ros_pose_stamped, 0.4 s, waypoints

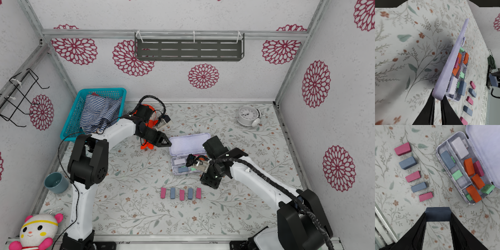R 244 -130 92, 16 28 -95, 90 -44 2, 42. L 431 32 63, 1 -72 -69, -64 -53 55, 11. Camera -111 -50 875, 63 -1 -78, -1 -100 0
right_pose: {position: {x: 0.2442, y: -0.1301, z: 0.0919}, orientation: {x: -0.836, y: -0.523, z: -0.146, w: 0.078}}
right_gripper: {position: 0.0419}
left_pose: {position: {x: 0.4308, y: 0.0318, z: 0.0630}, orientation: {x: 0.865, y: -0.313, z: 0.136, w: 0.368}}
left_gripper: {position: 0.0108}

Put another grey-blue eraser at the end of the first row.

right_pose: {position: {x: 0.2084, y: -0.1388, z: 0.0424}, orientation: {x: -0.720, y: -0.673, z: -0.123, w: 0.118}}
right_gripper: {position: 0.0312}
left_pose: {position: {x: 0.4307, y: 0.0318, z: 0.0629}, orientation: {x: 0.864, y: -0.313, z: 0.137, w: 0.369}}
left_gripper: {position: 0.0059}
